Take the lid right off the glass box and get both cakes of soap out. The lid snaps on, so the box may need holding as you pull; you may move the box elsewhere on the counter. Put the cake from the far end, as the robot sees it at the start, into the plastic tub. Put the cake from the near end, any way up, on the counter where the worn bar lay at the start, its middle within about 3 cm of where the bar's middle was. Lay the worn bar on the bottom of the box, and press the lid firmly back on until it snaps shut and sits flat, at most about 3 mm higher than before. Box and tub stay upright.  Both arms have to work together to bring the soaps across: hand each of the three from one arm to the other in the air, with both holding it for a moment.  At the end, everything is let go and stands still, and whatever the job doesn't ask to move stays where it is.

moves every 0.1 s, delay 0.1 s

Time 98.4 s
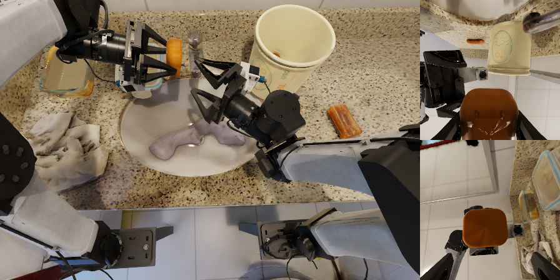C569 R495591322423493563484598492089 L485590330594534507491504599059

L500503501
R500498500 L500503501
R500498500 L500502501
L499502501
L499502501
L500502500
L500502500
L500502500
L500502500
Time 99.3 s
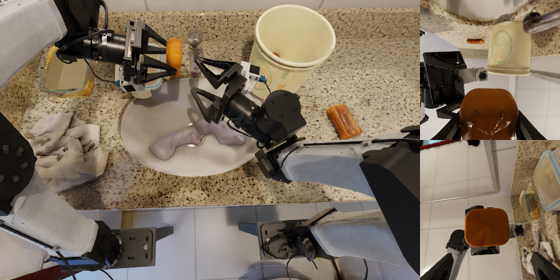C569 R495591322423492563484598492089 L485590330594534507491505599059

L500502500
L500502500
L499502501
L499502501
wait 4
R493497507502502499500
R487495514503503498500
R488496513503503498500
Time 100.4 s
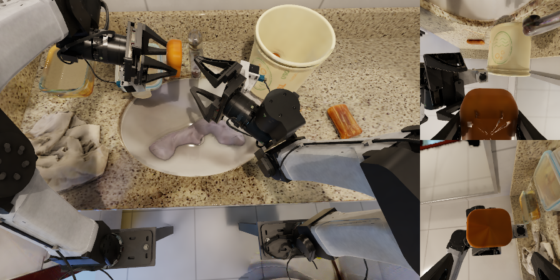C569 R493588324423490563483598494089 L485591330594534507491505599059

R490505514501503496500
R492513513499504495500
R489513514499503495500
R488511513499502496500
R491511511499502496500
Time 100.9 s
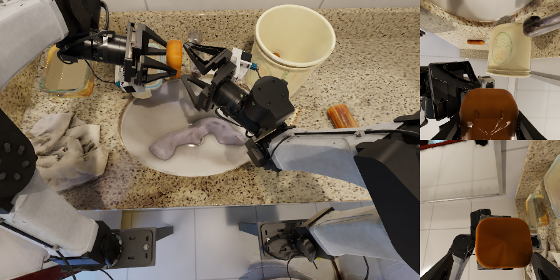C569 R489586328424489564483599497089 L485591330594535507491506599059

R492511509499502496500
R491510507500501497500
R491509506
R490508506 L501498499
R490506506 L502498499
